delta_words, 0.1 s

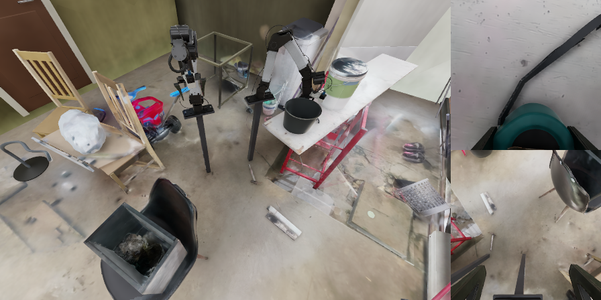R -155 489 699, 16 87 -47, -95 1 -30, 92. L 546 781 984, 27 93 -27, -66 -2 -75, 70. Camera 810, -1 79 62, 100 1 0

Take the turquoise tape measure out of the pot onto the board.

L right 2 down 3 away 4 tipaway 1 open 19
